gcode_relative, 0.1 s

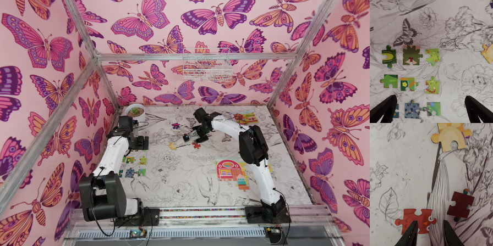R 409 19 41, 6 37 -93, 87 43 23, 35. L 320 332 141, 42 0 -91, 0 -100 0, 92. Camera -137 90 879, 63 -1 -77, -2 -100 0

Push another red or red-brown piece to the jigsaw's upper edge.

T1 G91 G1 X0.0 Y0.0 Z0.0 A-0.2 B0.0 C0.0 S35.5
T2 G91 G1 X0.0 Y0.0 Z0.0 A0.0 B0.0 C0.0 S92.4
